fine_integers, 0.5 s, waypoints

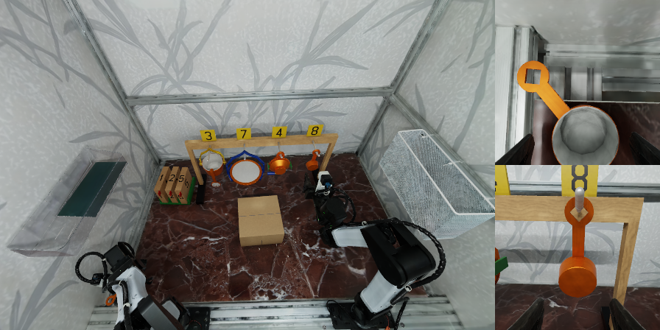R 447 -212 205, 99 2 13, 2 -100 1, 59. L 107 500 35, 0 47 -89, 100 5 2, 90. Camera -54 50 869, 65 1 -76, -2 -100 -3
44741,-21204,20545,-20666,-315,-23579,5913,10684,50008,3456,-19012,-20058,-4905,8993

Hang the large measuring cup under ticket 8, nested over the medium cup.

44745,-21213,20539,-20665,-313,-23578,5984,11091,50389,3245,-19163,-19929,-5081,9052
